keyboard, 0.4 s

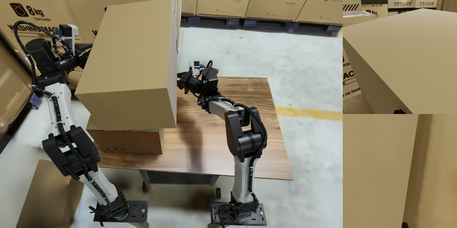R -14 649 632, -87 1 49, 9 99 14, 0. L -294 471 616, 63 5 77, 77 -3 -63, 0. Camera 891, -2 83 55, 100 2 0

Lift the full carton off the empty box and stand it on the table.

R> d34 r1 s12 i1 l1 L> d32 f1 s9 e4
